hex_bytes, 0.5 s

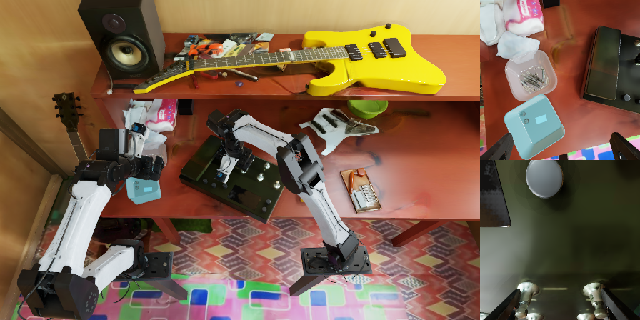R -17 908 519, 2 100 0, -89 2 46, 76. L -282 756 442, 14 80 58, 97 0 -23, 94. Camera 958, 0 86 51, 100 0 0

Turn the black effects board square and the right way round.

7FD7FB7F38008008009F880080080080080080000A
